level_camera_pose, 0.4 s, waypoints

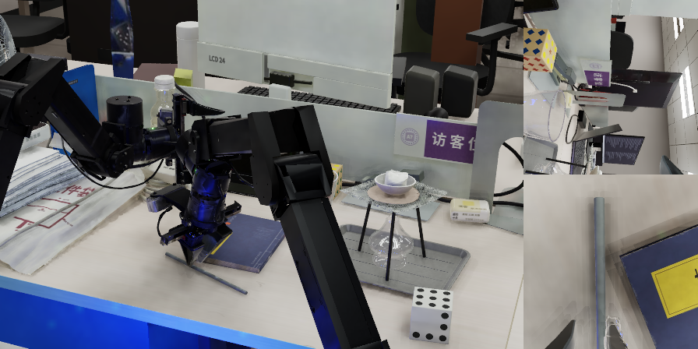R -110 675 1228, -20 96 18, 67 0 74, 20. L -78 535 1439, 91 3 41, 0 -100 7, 86. Camera 699, 0 39 92, 100 0 0
R473669557480596518567500574020 L480634610591503541500400507086

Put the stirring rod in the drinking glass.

R472671558480596520568499573020 L480634610591503541500400507087
